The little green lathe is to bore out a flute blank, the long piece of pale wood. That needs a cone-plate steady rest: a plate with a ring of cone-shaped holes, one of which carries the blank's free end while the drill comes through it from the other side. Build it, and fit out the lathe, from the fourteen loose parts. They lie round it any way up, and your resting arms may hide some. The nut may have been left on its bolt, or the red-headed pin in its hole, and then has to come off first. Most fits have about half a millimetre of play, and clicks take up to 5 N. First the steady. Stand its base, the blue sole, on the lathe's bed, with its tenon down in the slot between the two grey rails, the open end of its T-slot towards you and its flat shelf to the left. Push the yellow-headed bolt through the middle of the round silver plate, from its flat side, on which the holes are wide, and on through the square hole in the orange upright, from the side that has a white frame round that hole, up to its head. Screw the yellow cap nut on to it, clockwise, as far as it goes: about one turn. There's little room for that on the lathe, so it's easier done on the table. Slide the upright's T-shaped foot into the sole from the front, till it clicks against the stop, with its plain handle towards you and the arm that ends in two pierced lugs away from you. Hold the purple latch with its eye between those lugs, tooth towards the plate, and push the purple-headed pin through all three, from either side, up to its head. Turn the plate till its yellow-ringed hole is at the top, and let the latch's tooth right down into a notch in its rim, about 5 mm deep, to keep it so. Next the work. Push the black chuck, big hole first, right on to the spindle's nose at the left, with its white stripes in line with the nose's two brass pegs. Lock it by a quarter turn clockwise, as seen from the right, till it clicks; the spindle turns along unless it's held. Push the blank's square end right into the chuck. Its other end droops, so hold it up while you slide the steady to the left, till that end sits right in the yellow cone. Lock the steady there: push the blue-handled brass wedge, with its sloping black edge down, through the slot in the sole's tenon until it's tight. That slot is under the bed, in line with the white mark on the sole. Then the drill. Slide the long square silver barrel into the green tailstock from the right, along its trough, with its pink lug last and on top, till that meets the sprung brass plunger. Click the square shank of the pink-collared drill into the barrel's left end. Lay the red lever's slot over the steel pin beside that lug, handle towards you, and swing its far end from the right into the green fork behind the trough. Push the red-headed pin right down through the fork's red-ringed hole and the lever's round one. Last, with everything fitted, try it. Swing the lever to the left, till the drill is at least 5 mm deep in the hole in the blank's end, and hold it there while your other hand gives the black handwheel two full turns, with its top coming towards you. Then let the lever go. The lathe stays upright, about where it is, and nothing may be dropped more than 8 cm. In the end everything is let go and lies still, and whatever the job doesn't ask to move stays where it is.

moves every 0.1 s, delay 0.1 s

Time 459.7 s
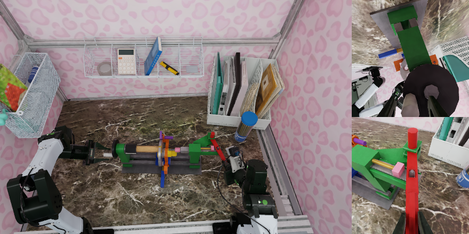C555 R552704334468554578593500538016 L431708344582554516503467594041

hold
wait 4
L500500500501501500495
L500500500501501500495
L500500500501500500495
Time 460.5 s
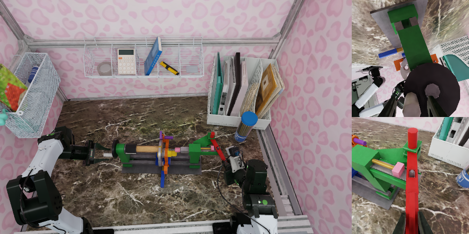C555 R552704334468554578593500538016 L431707343583554516503467594038

L500500500501500500495
L500500500501500500495
L500500500501500500495
L500500501501501500495
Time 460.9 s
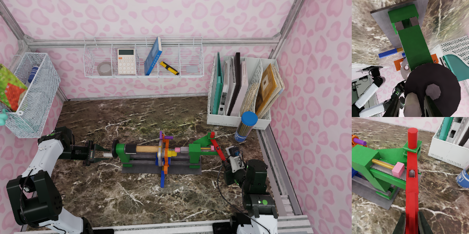C555 R552704334468554578593500538016 L431708343583554516503467594031

L500500500500501500495
L500500500500500500495
L500500500500500500495
L500500500500500500495
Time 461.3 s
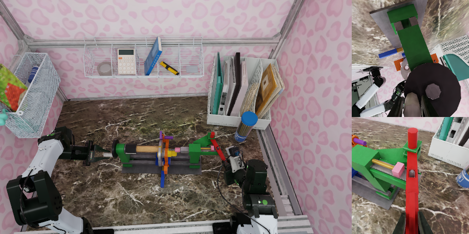C555 R552704334468554578593500538016 L431708343583554516503466594024

L500500500499500500495
L500500500500500500495
L500500500499500500495
L500500501500500500495
